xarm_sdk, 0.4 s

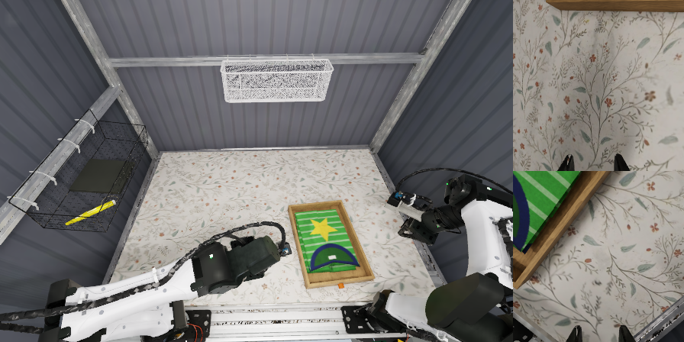R 208 -398 175, 18 17 -97, 70 -71 0, 25. L 159 61 179, 53 -28 -81, -85 -26 -46, 28. Camera -54 60 794, 64 -1 -77, -2 -100 -1
right.set_servo_cartesian([207.7, -397.8, 174.9, 179.7, -14.6, 44.6])
right.set_gripper_position(228)
left.set_servo_cartesian([158.7, 60.7, 178.6, -150.0, -21.7, -85.1])
left.set_gripper_position(254)

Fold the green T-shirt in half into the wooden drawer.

right.set_servo_cartesian([207.7, -397.7, 174.8, 179.8, -14.6, 44.6])
right.set_gripper_position(239)
left.set_servo_cartesian([163.1, 66.0, 171.6, -153.1, -23.1, -86.6])
left.set_gripper_position(256)
